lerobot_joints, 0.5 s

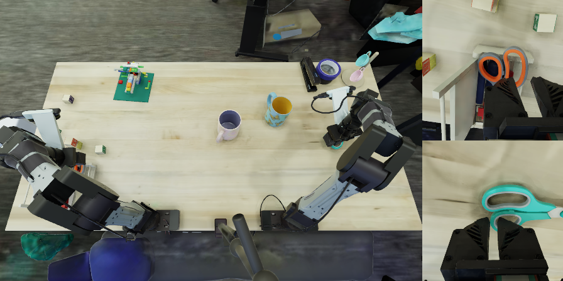R joints -32 114 82 -58 6 -46, 295 -462 19, -6 -9 -99, 26 -96 7, 11. L joints 57 94 74 -61 6 51, 193 518 108, 17 9 -98, 12 -99 -7, 24. Camera -14 35 863, 36 0 -93, 0 -100 0
{"right_j1.pos": -31.6, "right_j2.pos": 114.0, "right_j3.pos": 81.9, "right_j4.pos": -57.8, "right_j5.pos": 6.4, "right_j6.pos": -46.4, "right_grip.pos": 11, "left_j1.pos": 57.1, "left_j2.pos": 93.5, "left_j3.pos": 74.2, "left_j4.pos": -61.1, "left_j5.pos": 5.5, "left_j6.pos": 50.8, "left_grip.pos": 26}

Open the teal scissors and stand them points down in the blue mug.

{"right_j1.pos": -32.3, "right_j2.pos": 114.3, "right_j3.pos": 81.3, "right_j4.pos": -56.1, "right_j5.pos": 8.7, "right_j6.pos": -58.1, "right_grip.pos": 0, "left_j1.pos": 57.1, "left_j2.pos": 93.5, "left_j3.pos": 74.2, "left_j4.pos": -61.1, "left_j5.pos": 5.5, "left_j6.pos": 50.8, "left_grip.pos": 25}
